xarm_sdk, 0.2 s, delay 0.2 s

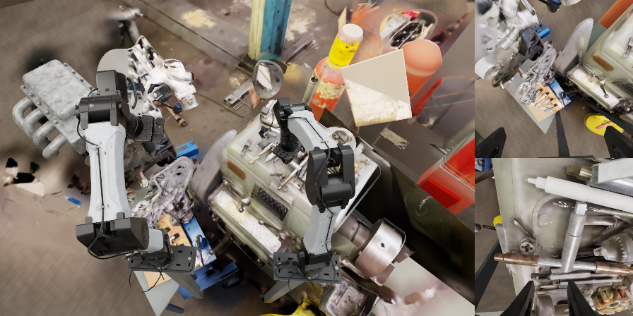R 347 -168 109, 2 -14 -99, 80 -59 10, 33. L 277 273 313, 44 -2 -90, -2 -100 1, 95. Camera -177 -7 952, 52 2 -85, 6 -100 1
right.set_servo_cartesian([347.4, -168.4, 109.0, 174.3, 6.0, 53.3])
right.set_gripper_position(299)
left.set_servo_cartesian([276.9, 273.0, 313.4, 179.4, -26.3, -0.9])
left.set_gripper_position(850)

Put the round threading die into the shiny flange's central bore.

right.set_servo_cartesian([327.1, -157.4, 76.6, 176.4, 11.6, 50.1])
right.set_gripper_position(303)
